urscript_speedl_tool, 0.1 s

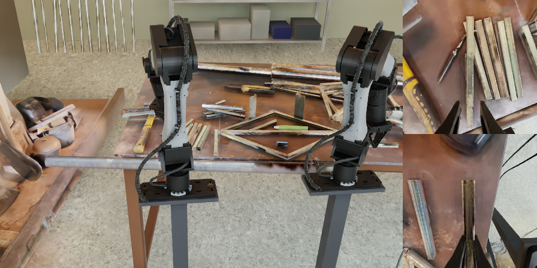R 530 664 1127, 16 99 1, 3 1 -100, 11. L -90 643 1214, 16 94 29, 89 -1 -46, 28. Camera 710, 0 49 87, 100 0 0

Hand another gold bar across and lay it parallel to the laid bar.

speedl(in_tool([0.000, 0.000, 0.000, 0.00, 0.00, 0.00]), a=5) # right
rq_move(255) # right
speedl(in_tool([0.000, 0.000, 0.000, 0.00, 0.00, 0.00]), a=5) # left
rq_move(182) # left
